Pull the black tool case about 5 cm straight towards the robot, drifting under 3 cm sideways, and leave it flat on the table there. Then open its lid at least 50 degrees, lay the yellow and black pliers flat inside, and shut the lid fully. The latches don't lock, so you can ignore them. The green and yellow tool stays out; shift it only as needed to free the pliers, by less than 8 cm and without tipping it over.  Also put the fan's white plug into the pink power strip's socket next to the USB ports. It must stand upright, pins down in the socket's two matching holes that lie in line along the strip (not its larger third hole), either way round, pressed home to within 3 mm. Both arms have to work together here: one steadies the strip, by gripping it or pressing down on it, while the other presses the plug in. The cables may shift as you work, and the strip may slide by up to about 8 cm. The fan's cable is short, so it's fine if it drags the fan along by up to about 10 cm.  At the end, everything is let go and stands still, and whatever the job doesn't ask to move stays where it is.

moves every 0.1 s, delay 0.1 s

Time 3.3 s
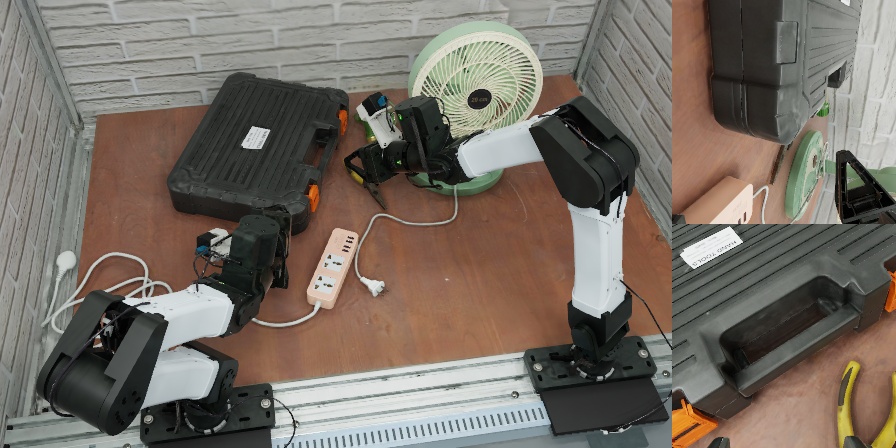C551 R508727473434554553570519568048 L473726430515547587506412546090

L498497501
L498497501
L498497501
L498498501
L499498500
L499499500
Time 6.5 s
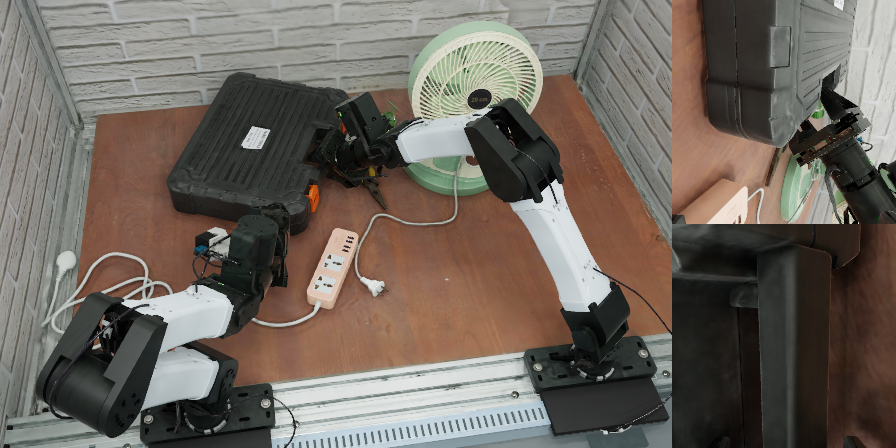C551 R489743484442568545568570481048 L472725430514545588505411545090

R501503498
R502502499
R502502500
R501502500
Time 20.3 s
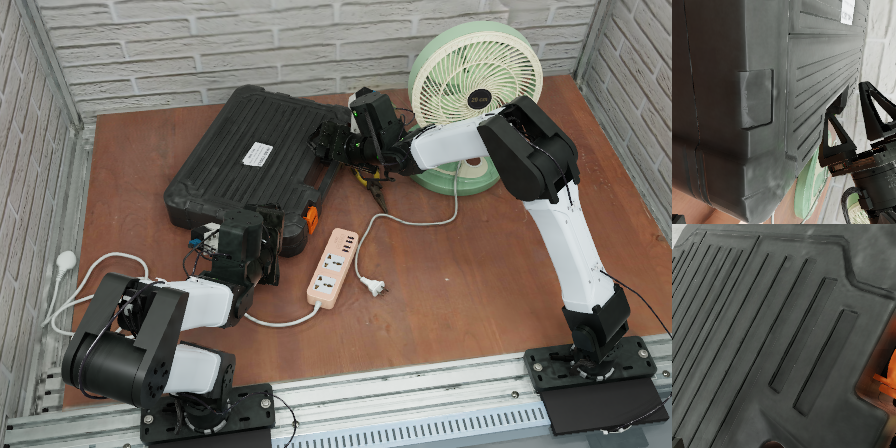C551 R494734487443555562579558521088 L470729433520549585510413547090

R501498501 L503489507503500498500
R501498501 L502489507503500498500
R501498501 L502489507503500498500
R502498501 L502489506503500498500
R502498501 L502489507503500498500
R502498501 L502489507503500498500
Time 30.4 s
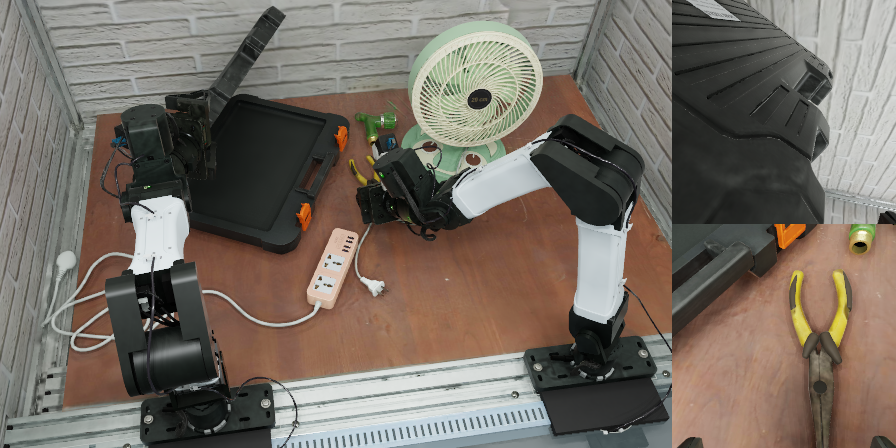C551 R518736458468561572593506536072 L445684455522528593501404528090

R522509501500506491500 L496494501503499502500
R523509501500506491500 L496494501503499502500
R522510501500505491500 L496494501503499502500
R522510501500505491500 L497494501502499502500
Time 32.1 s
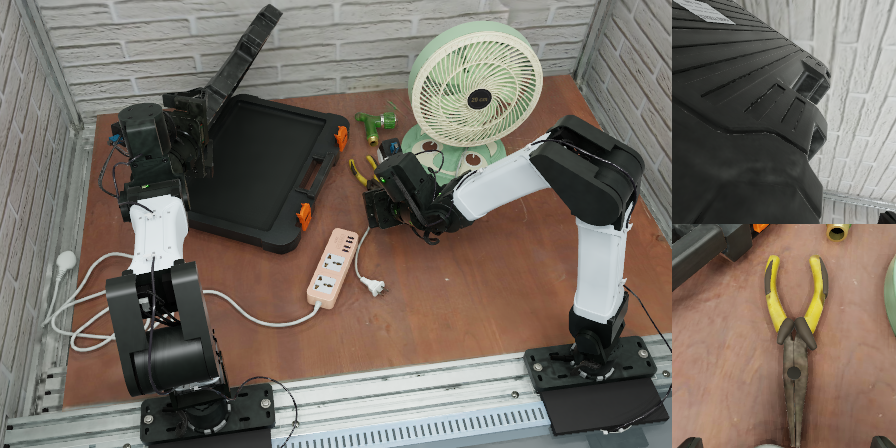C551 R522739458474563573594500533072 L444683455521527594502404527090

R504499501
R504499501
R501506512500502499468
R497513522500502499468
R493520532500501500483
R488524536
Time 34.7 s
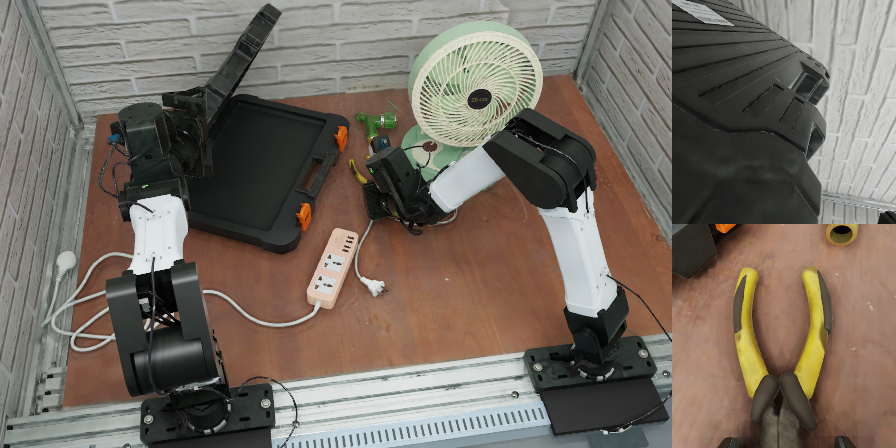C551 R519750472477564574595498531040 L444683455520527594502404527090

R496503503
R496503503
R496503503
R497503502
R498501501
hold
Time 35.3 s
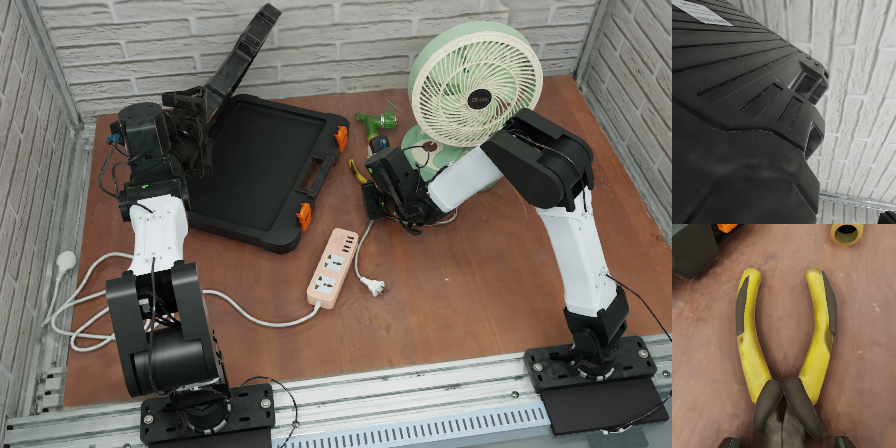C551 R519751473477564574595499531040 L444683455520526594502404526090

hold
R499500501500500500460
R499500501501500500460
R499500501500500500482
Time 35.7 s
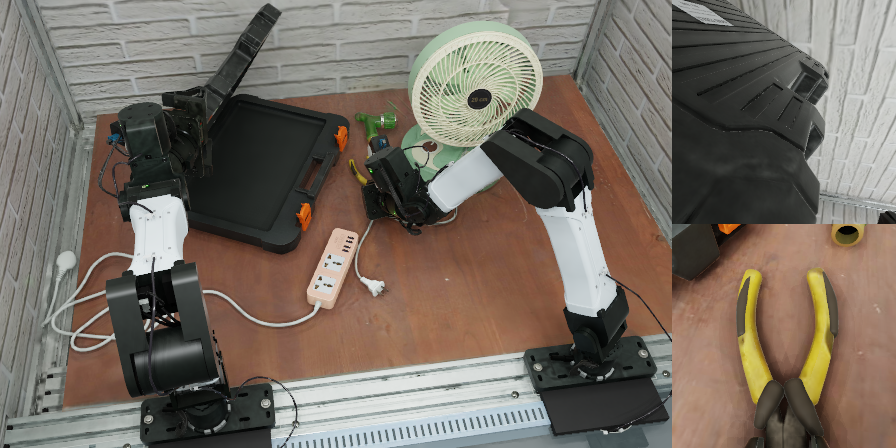C551 R518751473477564574595499531018 L444683455520526594502404526090

R499501501500500500483
R499501501500500500483
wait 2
R501487494502501501490
R503473488503501502490
R506461481
R509449476502501500490
R504434480503501502490
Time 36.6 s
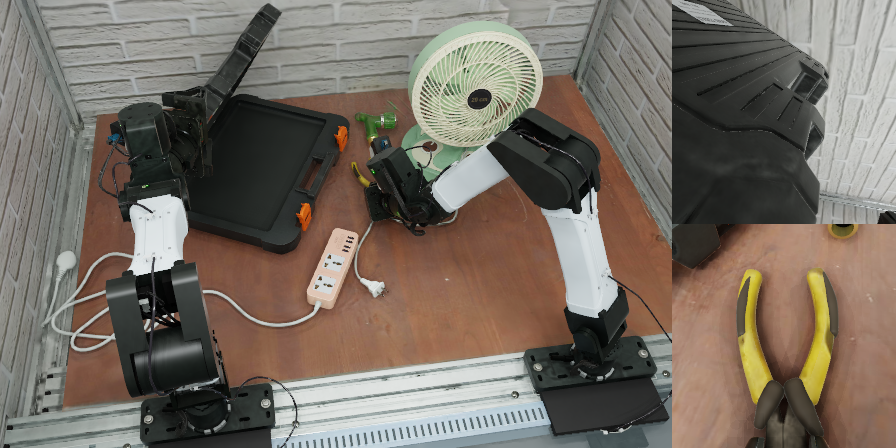C551 R520748469477565572595498532018 L444683455520526594502404526090

R503426484504501503490
R493432492504501503490
R480438500504500504490
R455453510504497504490
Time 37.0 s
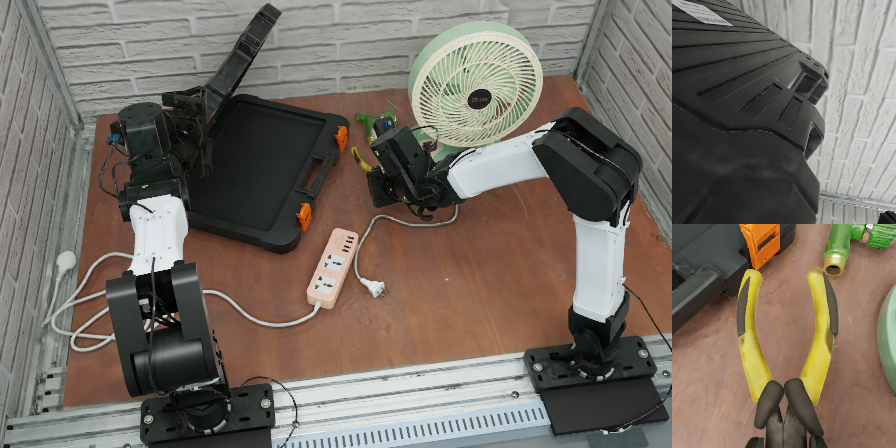C551 R519731465475565572594498534018 L444683455520526594502404526090

R440468516504495504490
R430485520502494502490
R429497518500493499490
R429496517500492499490
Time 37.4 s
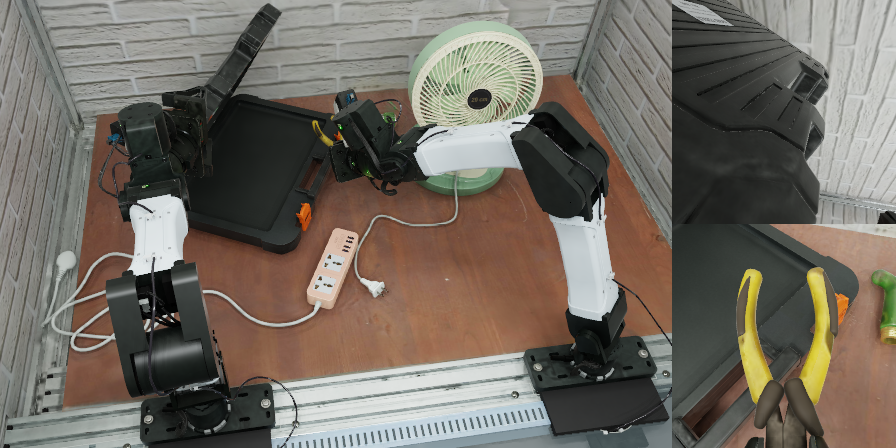C551 R499723472469562572592501539018 L444683455520526594502404526090

R427488518501491500490
R432487518503492503490
R439491516503493503490
R456505509503495503490
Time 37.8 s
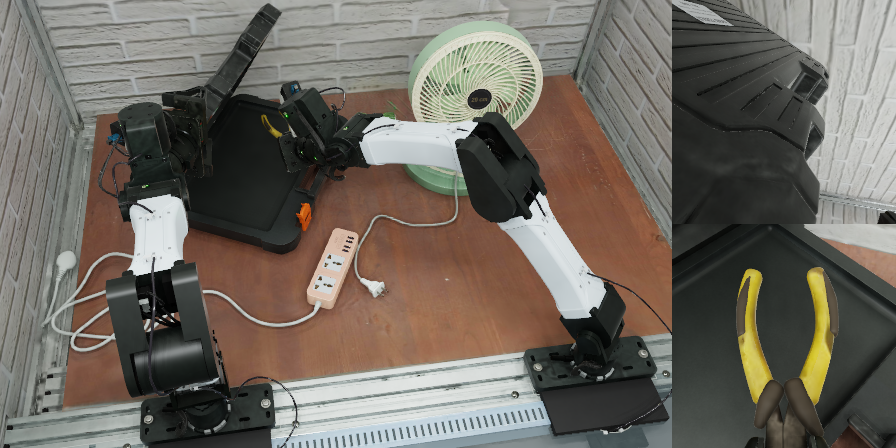C551 R478725479463562570589501546018 L444683455520526594502404526090

R468515506503497502490
R481534499500498499490
R484543498499498498490
R491539495498499498490
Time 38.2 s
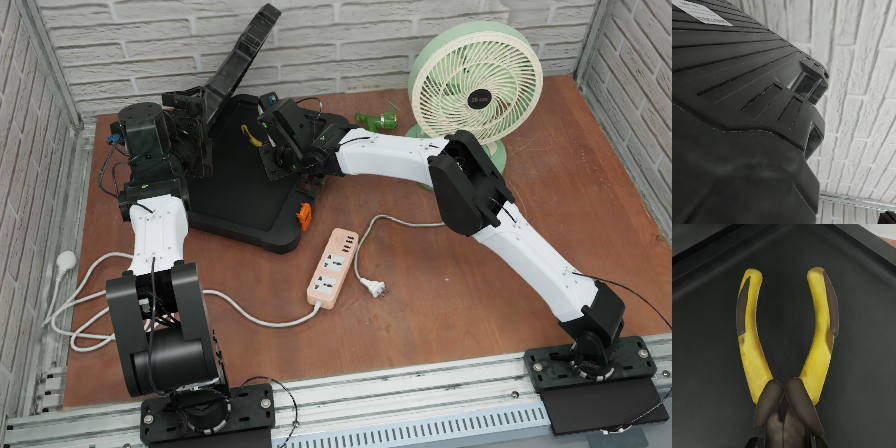C551 R468737483462563568587500549018 L444683455520526594502404526090

R495530492498498498490
R495508493
R496508493
R496508493
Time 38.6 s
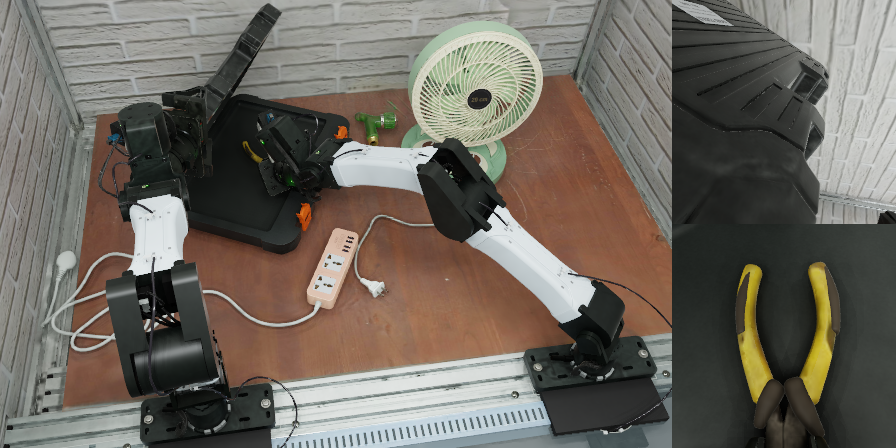C551 R467745483463565566587498550018 L444683455520526594502404526090

R496508493
R496508493
R496508493
R497508493
R498508493
R499508494
R500507494
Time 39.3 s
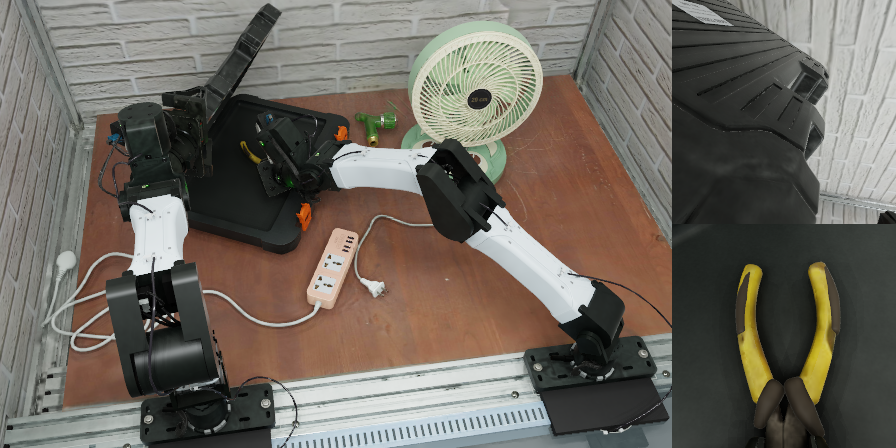C551 R466745482462564567587499550018 L444683455520526594502404526090

R501507494
R501507494
R501507494499499497490
R501507494499499497490
R501507494498499497490
R501507494498500497490
R501507494498500497490
R501507494498500497490
R501507494498500497490
R501507495498500497490
R501507495498499498490
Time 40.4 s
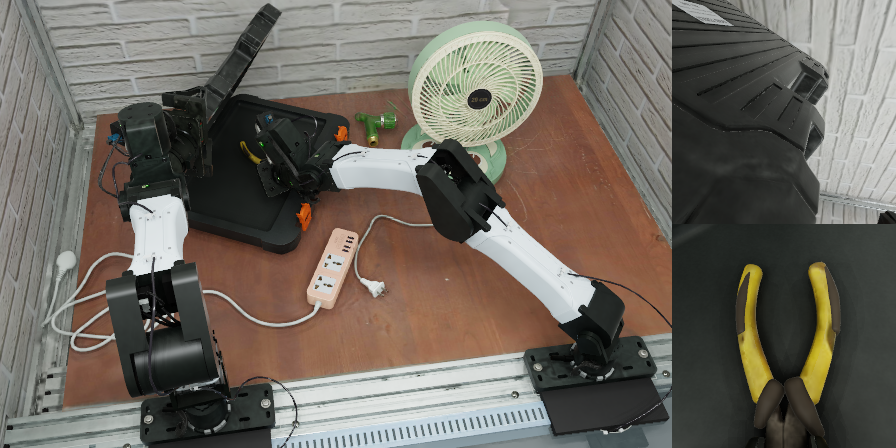C551 R466745482462564567587499550018 L444683455520526594502404526090

R501507495
R502507495
R502507496
R502507496
R501502498499500499525
R501497500500500500525
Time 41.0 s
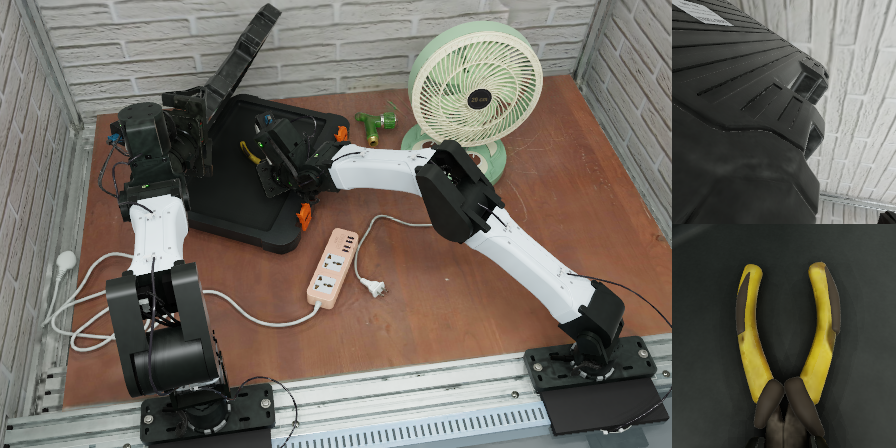C551 R466745482463564567587498550019 L444683455520526594502404526090

R503489496499500499521
R507481493
R514465486497500496500
R520450478496500495500
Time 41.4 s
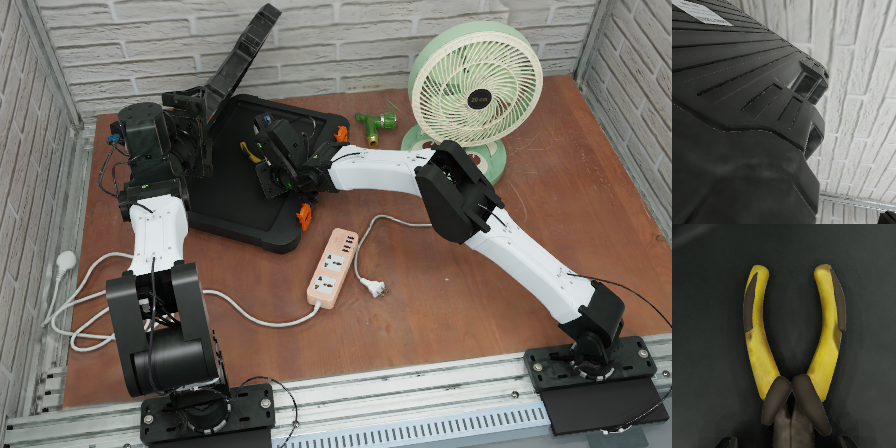C551 R466745482462564567587499550041 L444683455520526594502404526090

R531436464490497490500
R539426456485496489500
R549432447480495486500
R556445441476495483500
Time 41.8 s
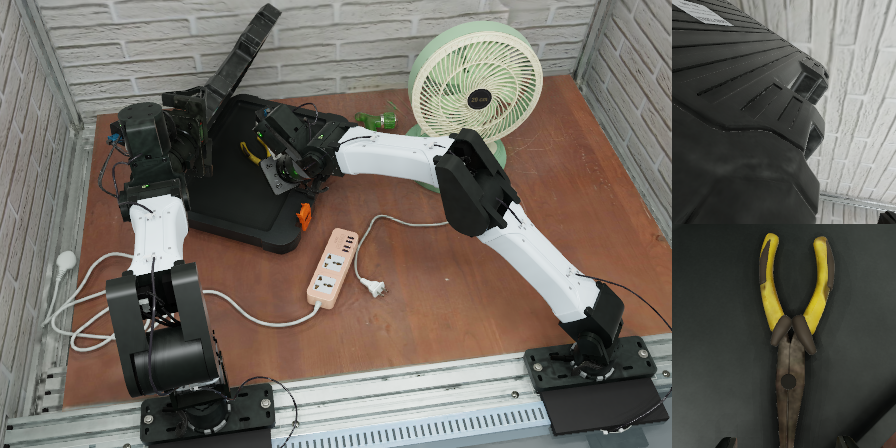C551 R471735472467574559584494554041 L444683455520526594502404526090

R559465437473494480500
R560480435471493479500
R562489433470493478500 L503502499
R563489432470493478500 L506505498
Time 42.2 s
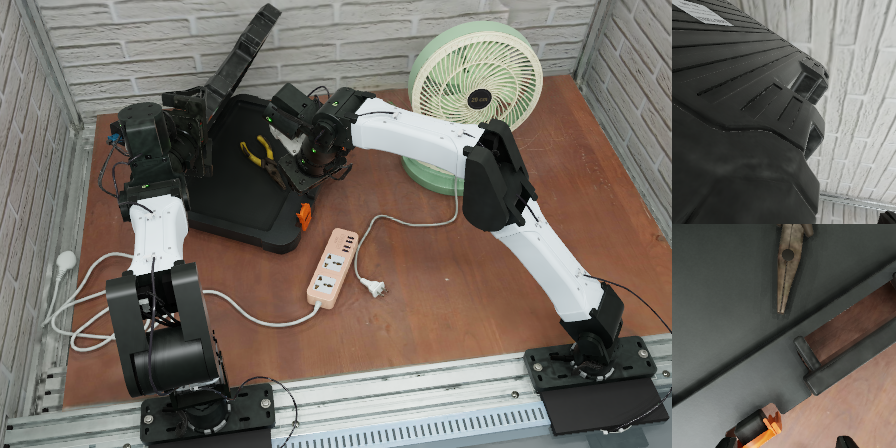C551 R486724453480592534578493563041 L444683455520526594502404526090

R557486436472493480500 L515512495
R553483438473492482500 L523519492
R547491444477492486500 L530531488497500500500
R544499448481493489500 L532538488495498500500
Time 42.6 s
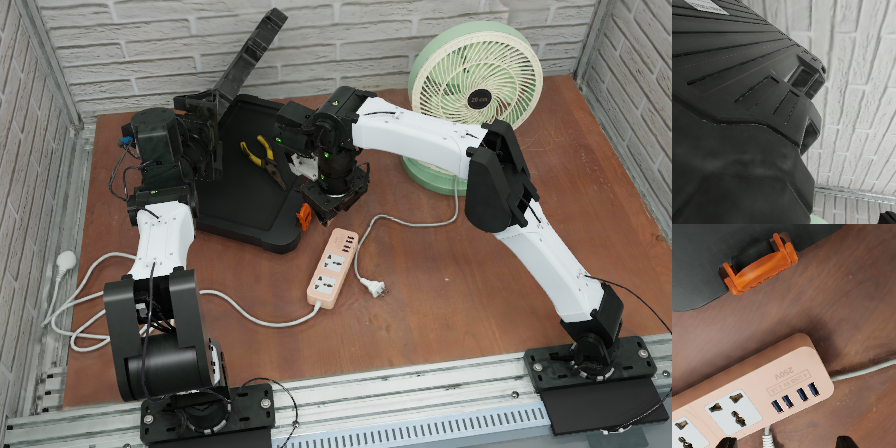C551 R499727435499600507572496569041 L450685454522525594504403525090

R547512449483494489500 L530544489493497501500
R547520451485494489500 L528548491493495501500
R531510469490496494500 L522550492493494502500
R515497485495498499500 L518552495493494502500
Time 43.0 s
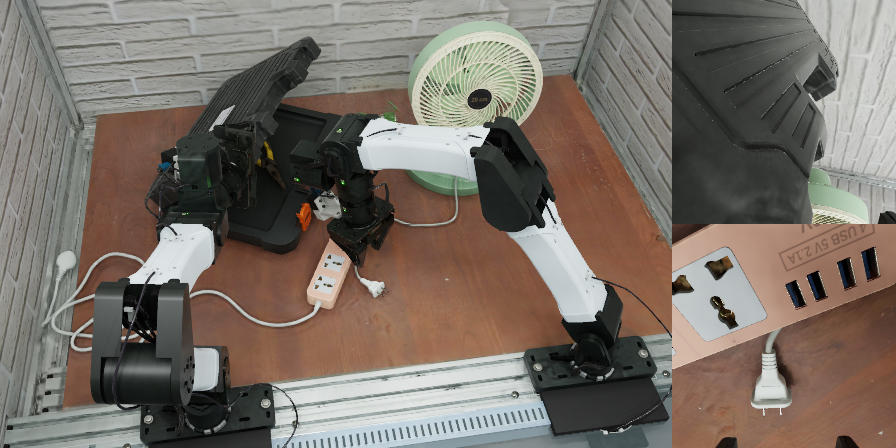C551 R512734421515598490567498574041 L462697450525532591505405532090

R502485498499500504500 L512552497494494502500
R503484500500500503500 L508550499495493502500
R505483500 L503543500497493502500
R506483500 L500537502499494502500
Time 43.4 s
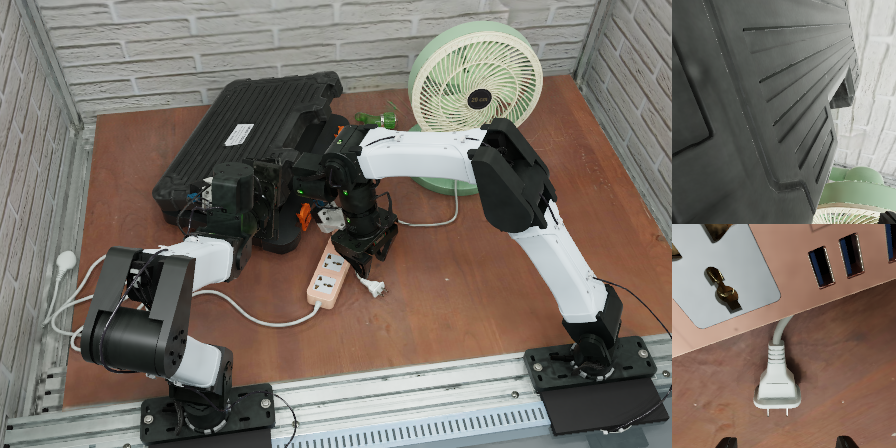C551 R514738417517598486566499575041 L471718447524544586508410544090

R506483499 L498527503501494501500
R506483499 L497521504502495501500
R506483499 L496511504504495501500
R506483499 L496505504505496500500
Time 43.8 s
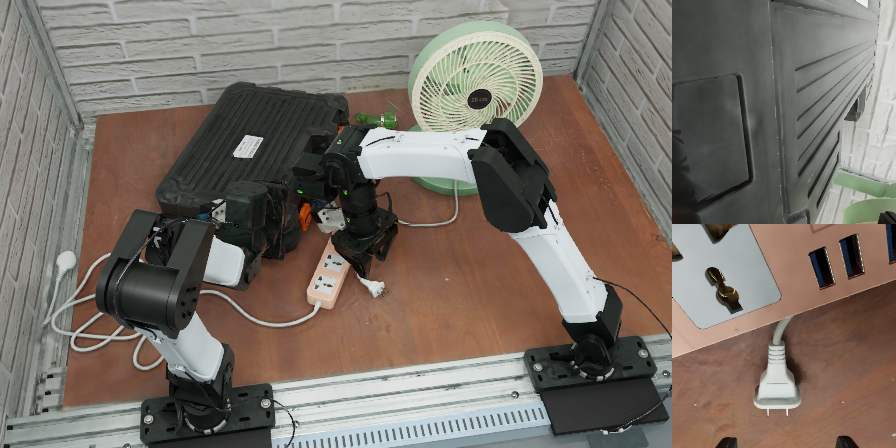C551 R514738417517598486566499576041 L472730447521550584509414549090

R506483499 L494498496506497500500
R506484499 L492494489506497500500
R507489499 L491494482505497500500
R506495499 L491494478504498500500
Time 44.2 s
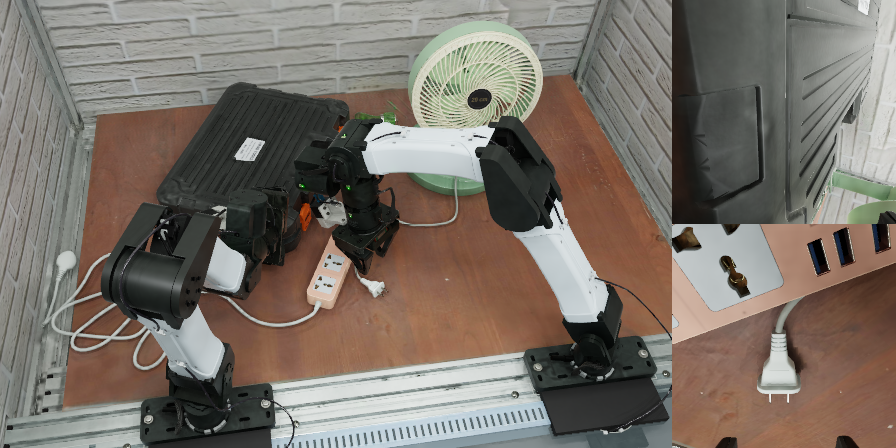C551 R514735417515598487565500576041 L471732446520549585509413548090

R505500500 L491489473503498500500
R505501500 L491485469
R505501500 L493491475
R504501500 L495513480493499502500
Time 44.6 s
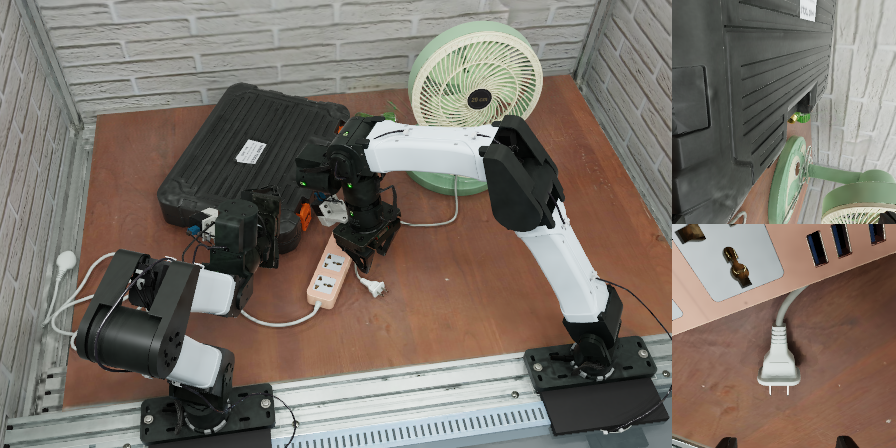C551 R515733417514598487565500576041 L469722439520537591506407537090

R504501500 L496533485487499503500
R504501500 L497535487487500503500
R504501500 L497527488490500502500
R504501500 L498523489491500502500
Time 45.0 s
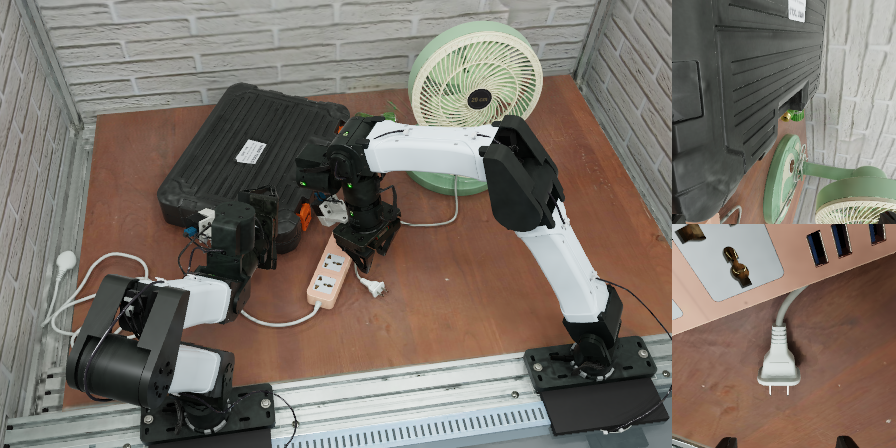C551 R515733417514598487565500576041 L468722437519539590506408538090

R504501500 L498523489491500502500
R503501500 L498522490492500502500
R502501500 L498520490493500501500
R502501500 L498520490493500501500
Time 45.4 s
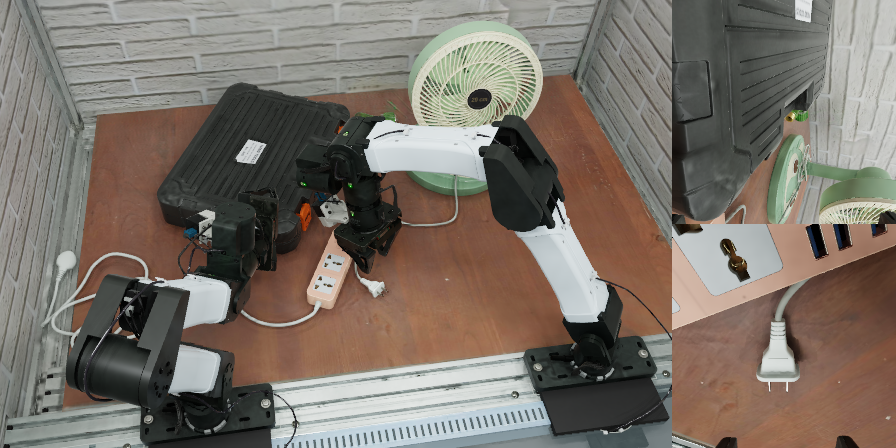C551 R515733417515598487565500576041 L468723437519540590507408539090

R501501500 L498520490493500501500
L498520491493500501500
L498519491493500501500
L498520491493500501500
L498520491493500501500
L499520490493500501500
L499519490493500501500
L498519491493500501500
L498520491493500501500
L498520491493500501500
L498519491493500501500
L498519490493500501500
L499519491493500501500
L499519491493500501500
L498519491493500501500
R496512501501501501500 L498520491493500502500
R491523503501501502500 L498519491493500502500
R490532502 L498519491493500501500
R490537501501502501500 L498519491493500501500
R493534500 L498520491493500502500
R495528499 L498519491493500502500
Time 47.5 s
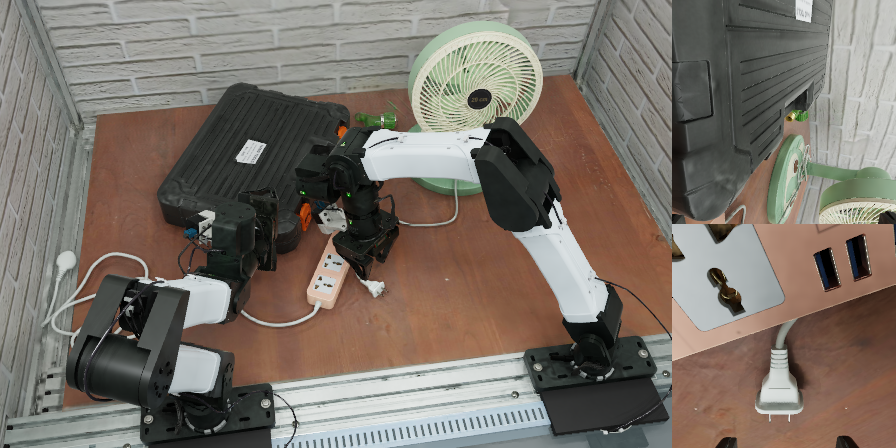C551 R514739417515598487565501576042 L468723437519540590506408539090

R496523499 L498519491493500501500
R497521499 L498519491493500501500
R498519499 L498519491493500502500
R498517499500501500500 L498519491493500502500
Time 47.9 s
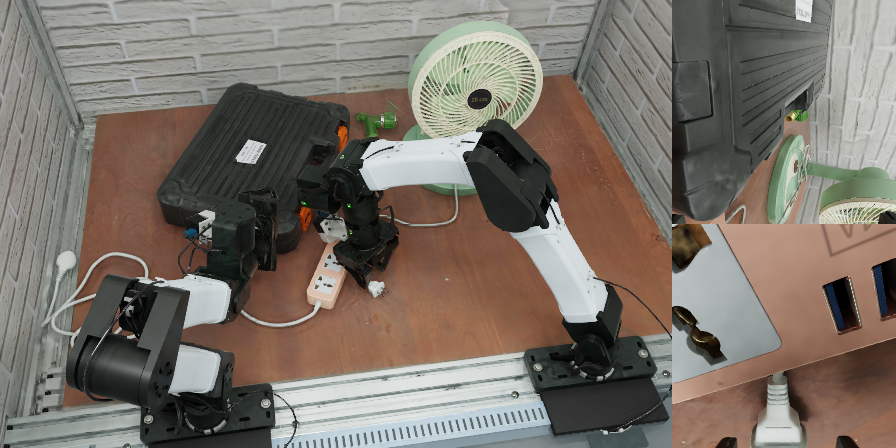C551 R515745417515598487566500575042 L468723437519540590506408539090

R498515498 L498520491493500501500
R499515498 L498520491493500501500
R500514498 L498519491493500502500
R500512498 L498519491493500502500
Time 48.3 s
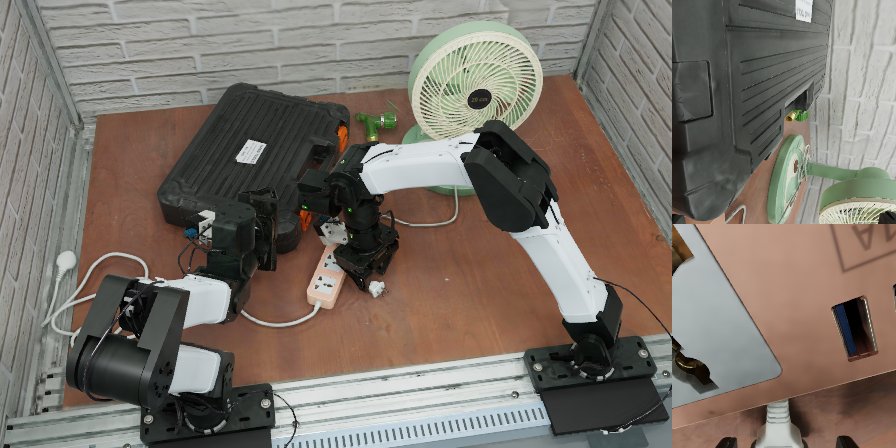C551 R515747417514598487567500575042 L468723437519540590506408540090

R499510498 L498519491493500502500
R499509498 L498519491493500501500
R499509498 L498520491493500501500
R499509498 L498518491494500501500
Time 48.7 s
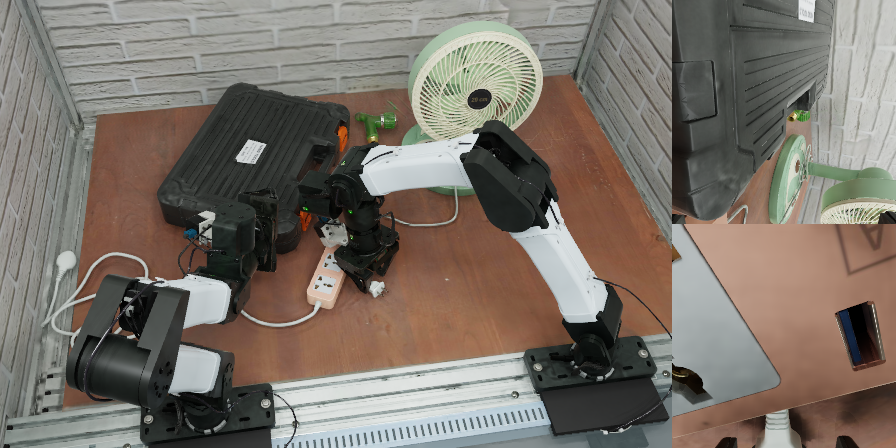C551 R515748417514598487567501575042 L468723437519541589507409540090

R499509498 L499516492494500501500
R499509498 L499515493495500501500
R499509498 L499514493495500501500
R500509498 L499513494495500501500
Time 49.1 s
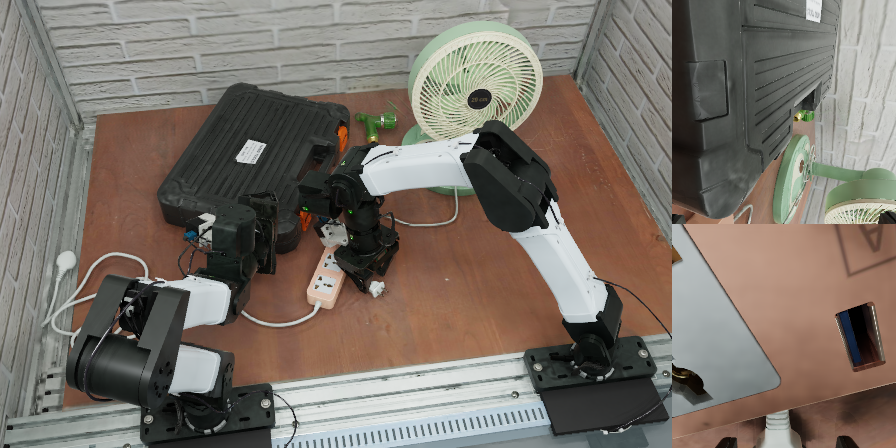C551 R515748417514598487567501575042 L468724436519542589507409541090

R500508498 L499513494495500501500
R500505498 L499513494495500501500
R499502499 L499513494495500501500
R499502499 L499513494495500501500
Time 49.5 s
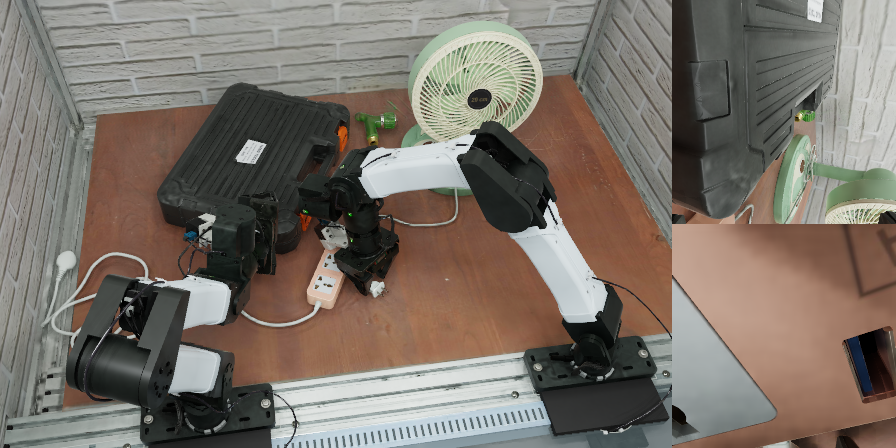C551 R515750417515598486567500574042 L468724436519542589507409541090

R499502499 L499511494496500501500
R499502499 L499510495497500501500
R499502499 L499510495497500500500
R499502499 L499509495497500500500
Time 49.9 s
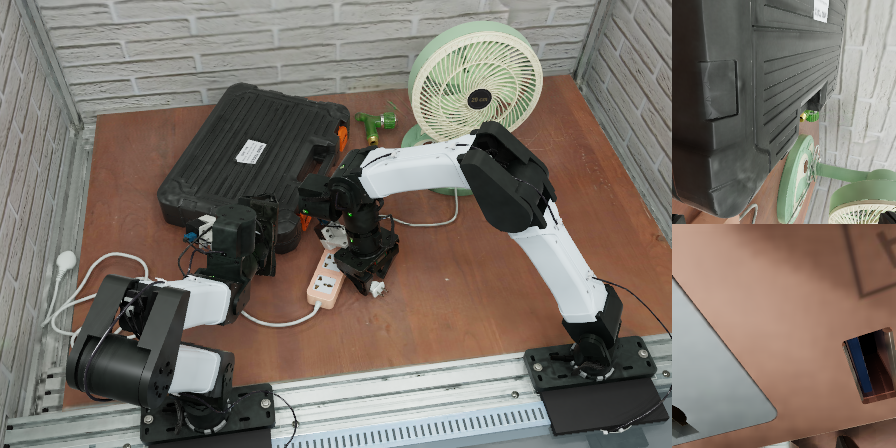C551 R515750417514598487567500574042 L468725436519543588507410543090

R499502499 L499508496
R499501499 L500508496
L500508496
L499508496
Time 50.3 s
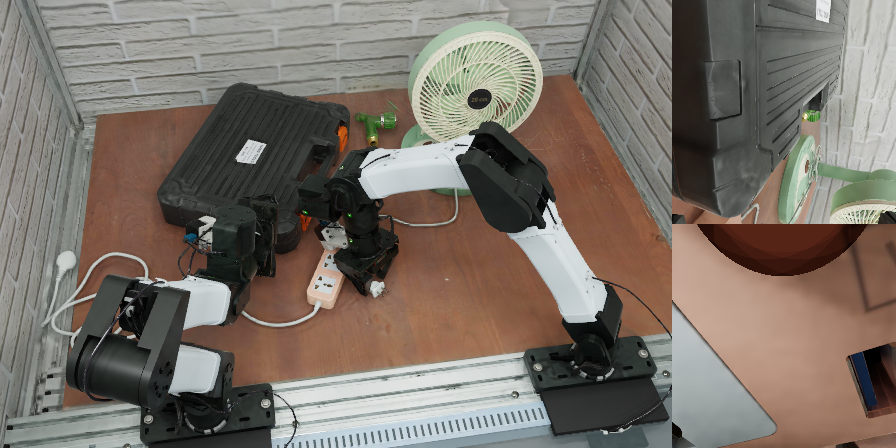C551 R515750417515598486567500574042 L468726436519544588507410543090

L499508496
L500508496
L500508496
L500508496
L499508496
L499508496
L500507496
L500506497
L500506497
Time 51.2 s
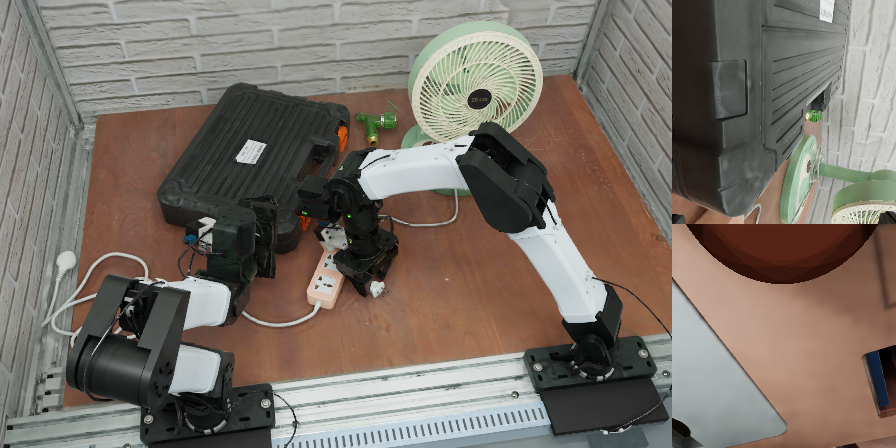C551 R515750416515598486567500574042 L468726435519544588507410543090

R500500500500500500460 L500505497498500500460
R500500500500500500460 L500505497498500500460
R500500500500500500480 L500505497498500501460
R500500500500500500480 L500506497498500501460
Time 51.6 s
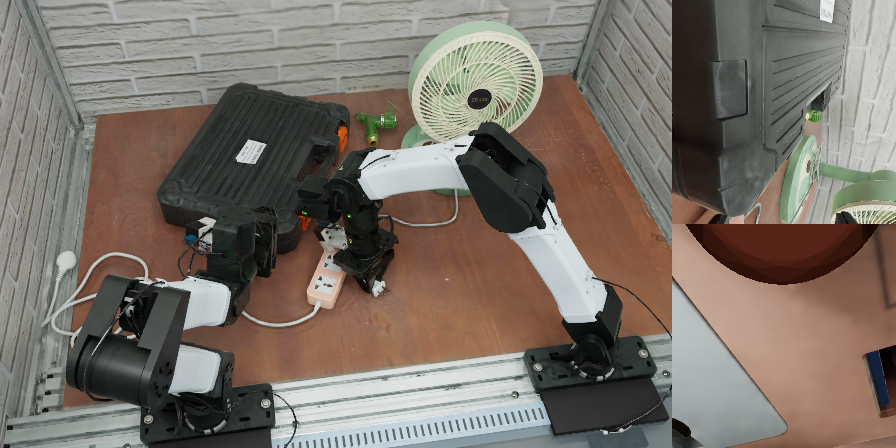C551 R515750416515598486567500574021 L468726435519544588507410543046

R500500500500500500480 L500506497498500501460
L499505498498500500479
L499505498
L499505498
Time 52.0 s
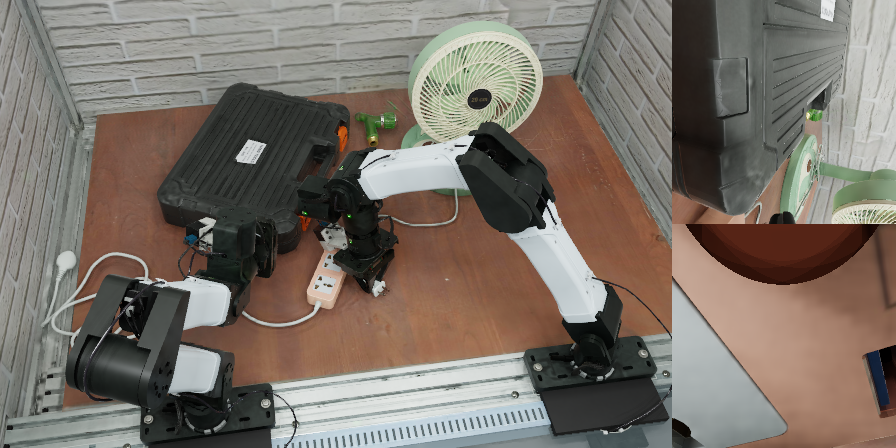C551 R515750416515598486567500574021 L468726435519544588507410544000

L499505497
L499505498
L500505498
L500504498
R500489500501499502490 L500504498
R500478500502499505490 L500504498
R490464505509497516490 L500504498
R480451510516495528490 L500504498
R471440515523492541490 L500504498
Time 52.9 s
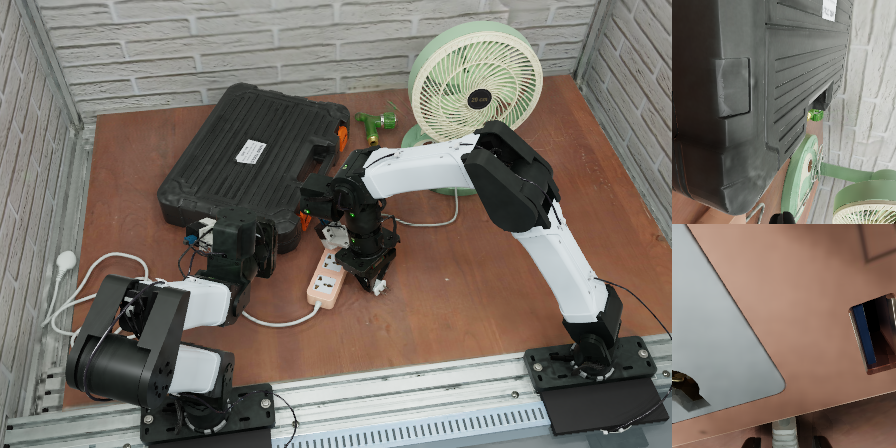C551 R515747416510599489567502574021 L468727435519544588507410544000

R464436519527490549490 L501504498
R462439520530489553490 L500504498
R459441522533488556490 L500504498
R457443522535488559490 L512505485495512504500
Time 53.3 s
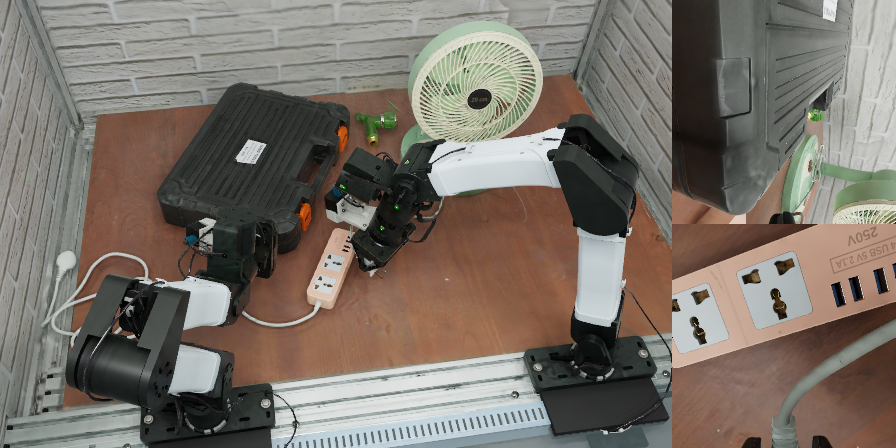C551 R512734417476597506560510580021 L468727435519545587507411544000

R455440522536487561490 L524505471492525507500
R456438521537488561490 L528501467494532510500
R458432520537487562490 L529499470497536512500
R464436519536489558490 L526503474497536513500
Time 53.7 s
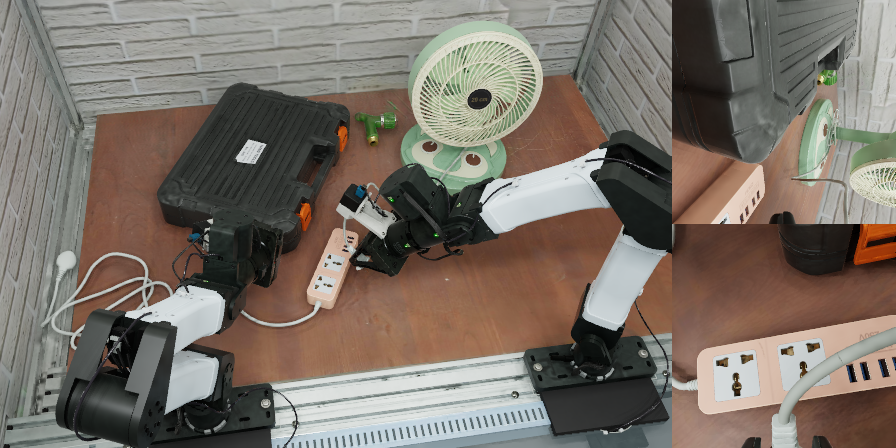C551 R506731418432570523543512589021 L473726429533549581520413544000

R470441518534490555490 L524503475499536513500
R473456516530491547490 L524502475500536513500
R477466514526492541490 L524501475501536513500
R481472512522494534490 L523499478504536513500
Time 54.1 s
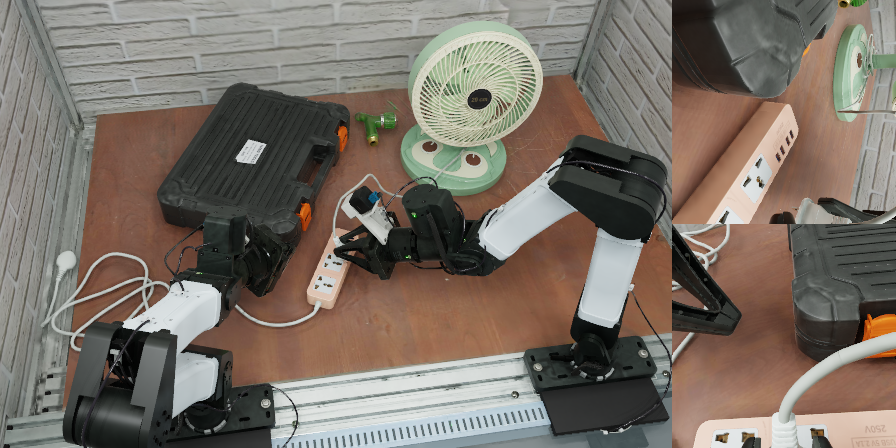C551 R499731422412539528533508594021 L479728422550556566544418537000

R484473511518496528490 L521500481505535514500
R489472508515498521490 L523509483508532513500
R491475508512499516490 L527516484510530512500
R493478508510500513490 L525526486506522508500
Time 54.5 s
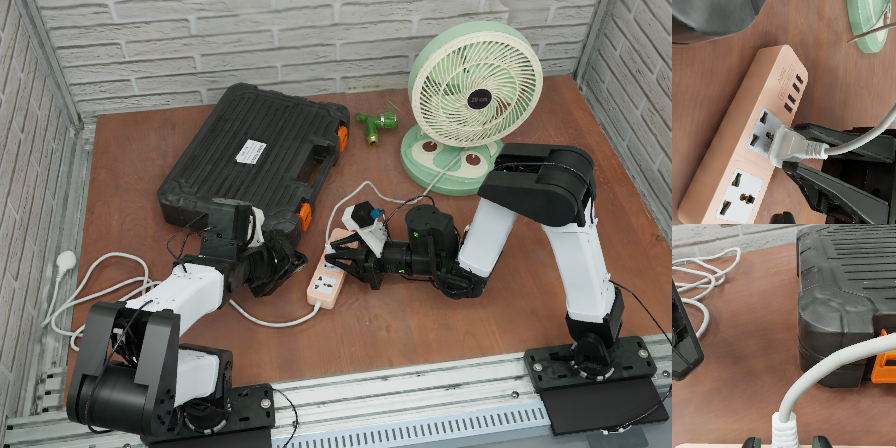C551 R495737424406523526528505596021 L486731418560563550563425519000

R494483508508500510490 L520531490503514504500
R496482507507500509490 L511521497502507502500
R498482506506500507490 L507505503505503500500
R499482506506501506490 L505492509508502499500
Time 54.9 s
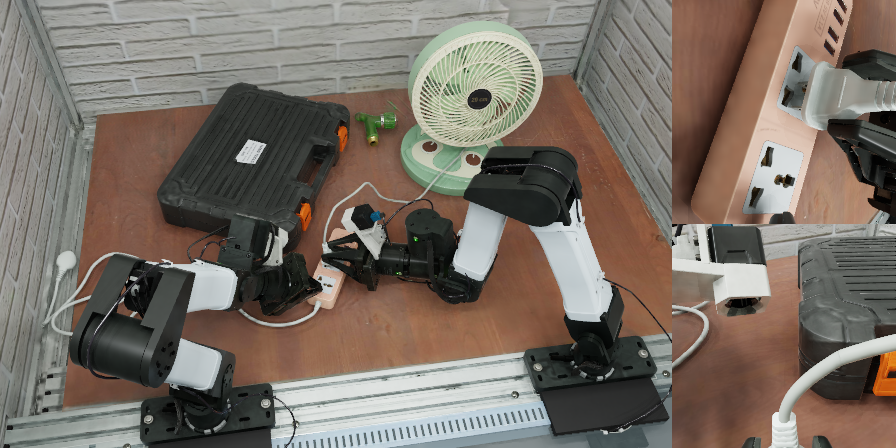C551 R494737424405519526527503596021 L491742412563568538570429512000

R499482506506501506490 L503492507507502499500
R499482506506501506490 L502495504505501500500
R499483506505501506490 L501497503503501500500
R499483506505501506490 L501497502503501500500
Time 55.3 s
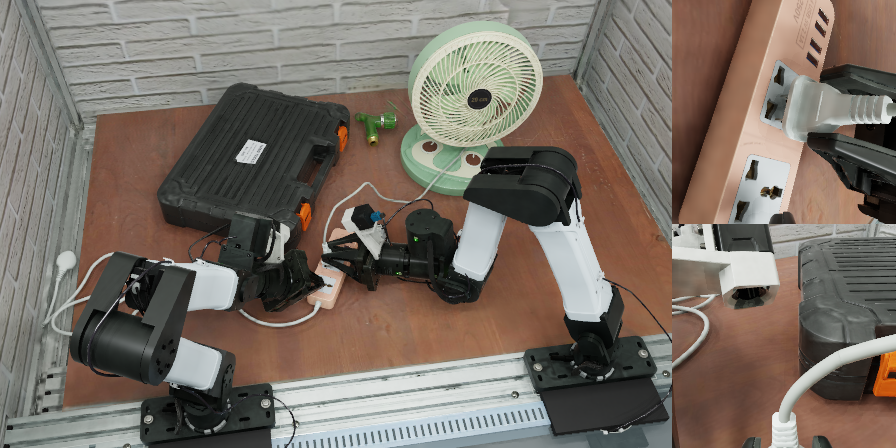C551 R494737424405519526527503596021 L492740414563566541569428508000

R499483506505501506490 L501497502503501500500
R499482506505501506490 L501497502503501500500
R499483506505501506490 L501497502503501500500
R499483506505501506490 L501497502503501500500
R499484505505501506490 L501497502503501500500
R499485505505500506490 L501498501
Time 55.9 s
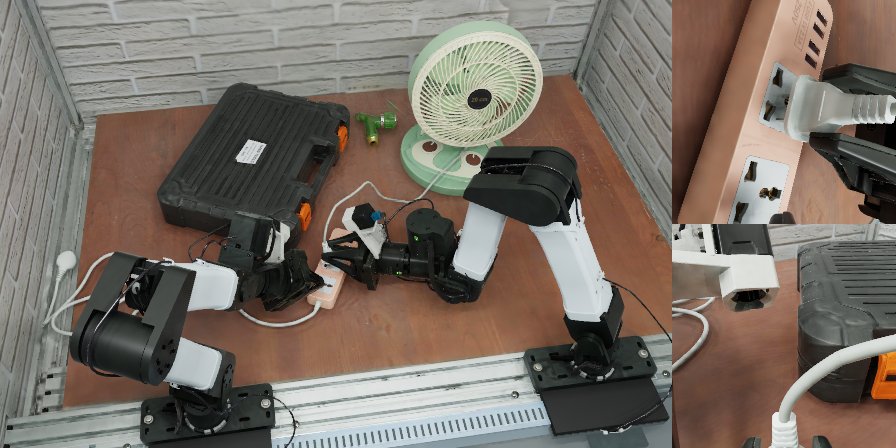C551 R494736425405518527527503596021 L492740414563566541569428508000

R499485505505500505490 L501498501
R499486505504501505490
R499486504504501505490
R498486504504501505490
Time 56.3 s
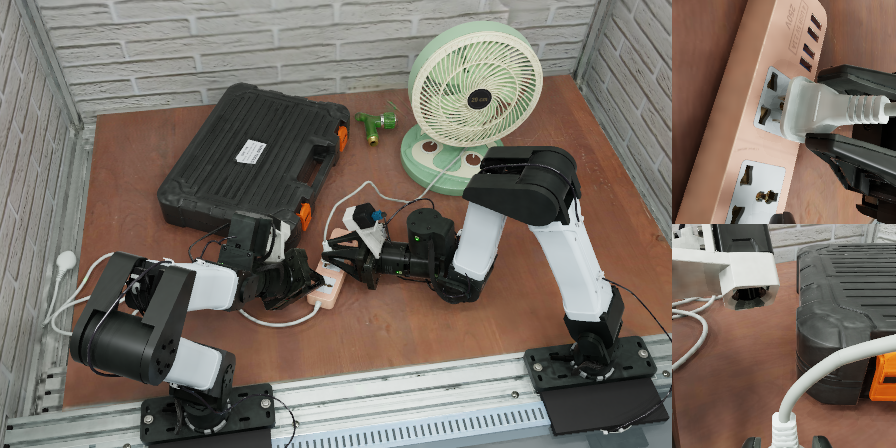C551 R494736425405517527527502596021 L492740414564565542569428506000

R498485504504501505490
R499486505504501505490
R499486505504501505490
R499486504504501505490
R498486504504501505490
R499486504504501505490
R499486505504501505490
R499486505504501505490
R498486505505500505490 L499506500500501500500
R498486506506500506490 L498512501500502500500
R498486507507500507490 L494521494495501502500
R497485507507500508490 L491525487491500504500
R498483506507500507490 L488526482488498506500
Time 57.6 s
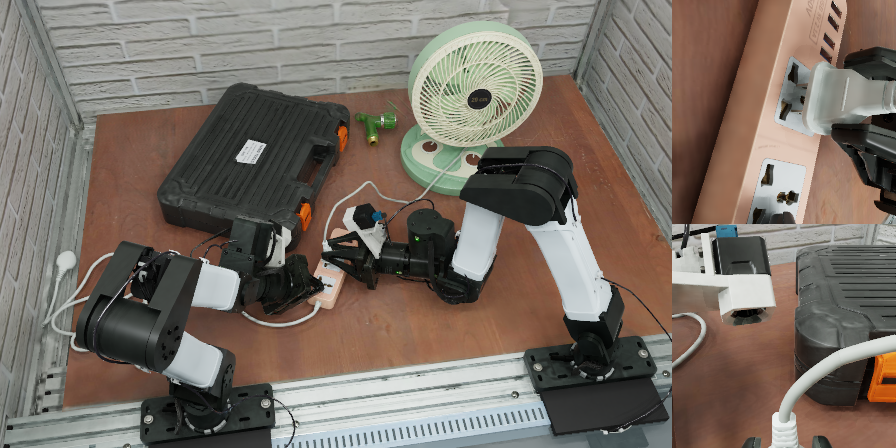C551 R494737426405516527527501596021 L492743414563566540571430506000

R498482505506500507490 L484533475484497508500
R498482505505501506490 L485532475484497508500
R498483505505501506490 L485531475484497508500
R499484505505501506490 L486531476484497508500
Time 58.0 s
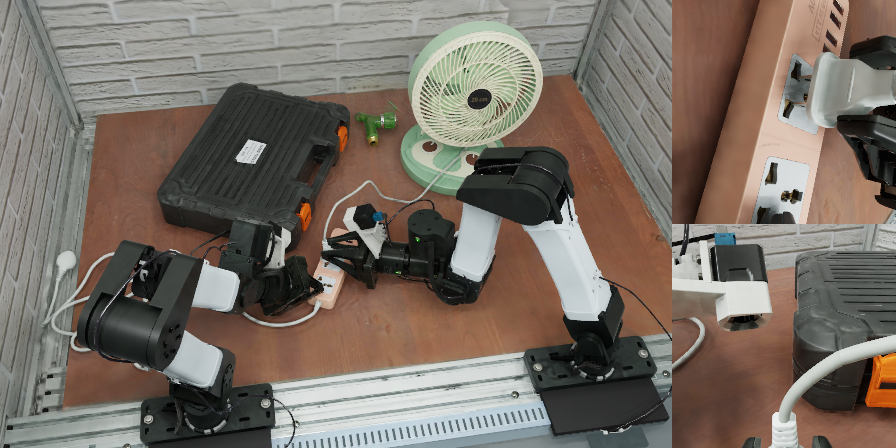C551 R494736426405514527527500596021 L491744413563566540571429505000

R499484505505501506490 L486530476484497508500
R499485504504501505490 L486530476484497508500
R499486504504501505490 L485530476484497508500
R499486505504501505490 L485531476484497508500
